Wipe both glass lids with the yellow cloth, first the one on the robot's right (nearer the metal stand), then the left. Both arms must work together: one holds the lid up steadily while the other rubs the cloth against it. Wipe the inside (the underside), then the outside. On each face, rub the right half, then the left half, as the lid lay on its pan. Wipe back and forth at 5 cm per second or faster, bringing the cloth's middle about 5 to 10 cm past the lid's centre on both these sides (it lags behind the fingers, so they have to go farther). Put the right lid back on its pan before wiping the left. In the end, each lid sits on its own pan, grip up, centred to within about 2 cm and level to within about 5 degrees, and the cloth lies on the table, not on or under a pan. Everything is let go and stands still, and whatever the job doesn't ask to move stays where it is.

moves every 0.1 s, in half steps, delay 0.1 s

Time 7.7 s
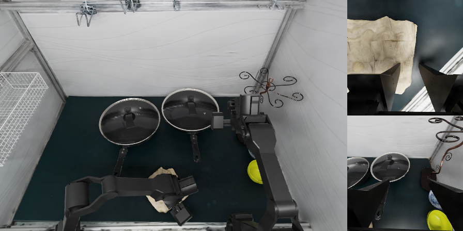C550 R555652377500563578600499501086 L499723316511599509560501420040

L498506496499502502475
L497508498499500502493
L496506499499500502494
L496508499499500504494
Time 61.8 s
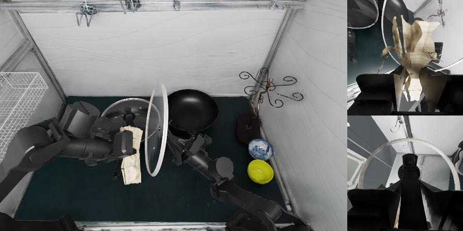C550 R493640345421461547471592527026 L469632326567569529574435484020

R505476467503490514490 L508470496501496488490
R503476466503488514490 L509470494501496488490
R503476466503488514490 L507470493501496491490
R504476469503488514490 L506468494502496489490
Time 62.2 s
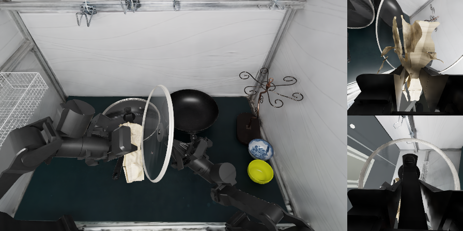C550 R493637340421455541462589524026 L471626325571564531570430486020

R502478468503488514490 L506470494501496488490
R503476471503490514490 L505472496499496490490
R503482478503492509490 L502480497502498494490
R503482481504492508490 L506486499501498496490
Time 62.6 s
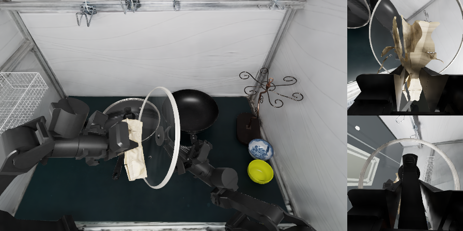C550 R493635335422449536454586521026 L472621324574559533565425487020

R506482477503492509490 L508486498499498494490
R504482476502492508490 L508484498500500493490
R504486479502494508490 L511492502
R505486482503496507490 L513498506501500496490
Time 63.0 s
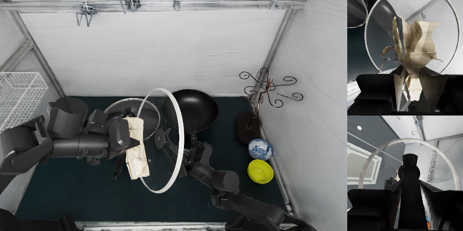C550 R494633331422446532450584519026 L474618324575556534563423488020

R506488484503496507490 L514502504
R504488486504494505490 L509500504
R504490491502496504490 L508502503
R502490489 L507506504
